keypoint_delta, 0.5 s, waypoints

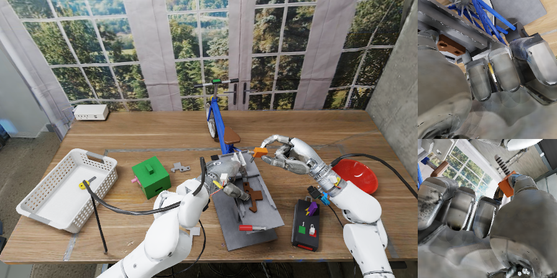R 147 534 472, -100 3 -8, 8 13 -99, 12, tips -33 -155 235, -33 -176 236, -11 -149 138, 9 -149 135, 27 -154 126. L 105 656 439, 46 89 2, -5 1 100, 40, tips -56 143 234, -55 193 234, -27 152 133, -6 155 129, 17 164 122. Camera 850, 0 71 70, 100 0 0

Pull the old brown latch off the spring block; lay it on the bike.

R500500500501502488499498512t500500500i500500500 L500500500498500516500500484t498495501i498504500
